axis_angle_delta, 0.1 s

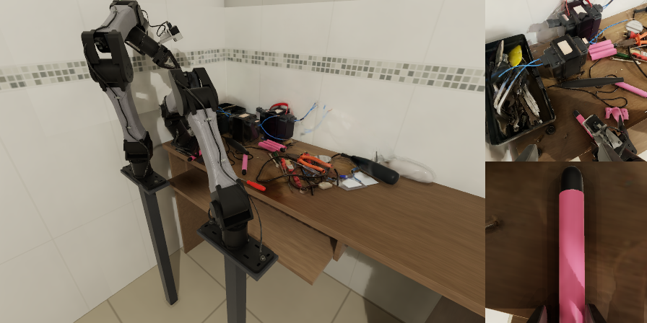R 216 218 20, 46 11 -88, 24 -97 1, 32. L 244 307 346, 69 -33 -65, -43 -90 1, 47. Camera -314 -545 490, 64 59 -49, 68 -74 0

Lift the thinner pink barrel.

right position: 0.4 -0.3 -0.6; rotation: -0.40 -0.60 0.69 0.5; gripper: 3.1
left position: 0.0 0.0 0.0; rotation: -0.67 -0.66 -0.36 0.1; gripper: 4.6
